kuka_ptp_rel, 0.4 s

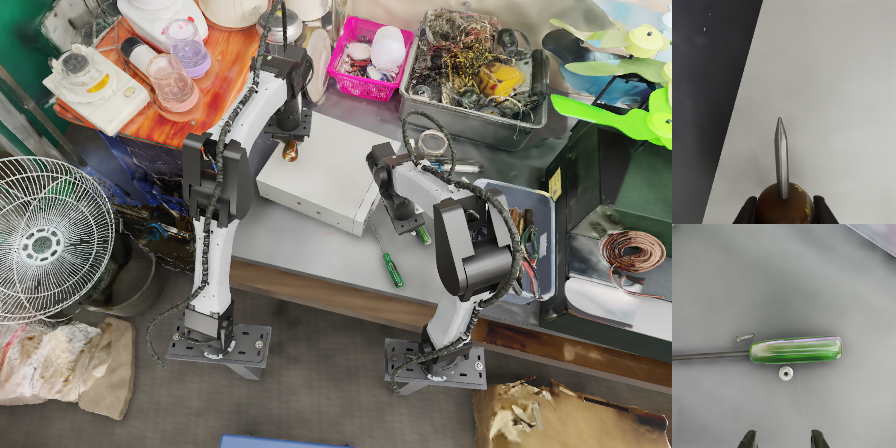R joints 23 102 66 -55 20 90, 303 -165 62, 12 -32 -94, -92 -39 2, 29. L joints -14 127 121 -74 -3 -13, 459 130 138, 19 1 -98, 1 -100 -1, 31. Camera -156 -18 884, 47 3 -88, 9 -100 2

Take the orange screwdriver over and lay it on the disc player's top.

R: PTP_REL {A1 -2.61, A2 2.11, A3 -4.15, A4 7.41, A5 -0.24, A6 -2.84}
R: GRIP(28.4)
L: PTP_REL {A1 0.05, A2 -0.55, A3 -6.26, A4 5.42, A5 0.33, A6 -0.26}
L: GRIP(19.9)
